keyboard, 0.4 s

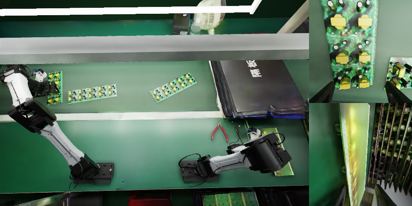R 593 821 89, 93 35 4, 35 -93 3, 48. L -609 803 412, 5 99 16, 97 -9 23, 81. Camera 859, 0 92 40, 100 0 0

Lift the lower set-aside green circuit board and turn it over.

R> d2 f1 L> d1 r6 s2
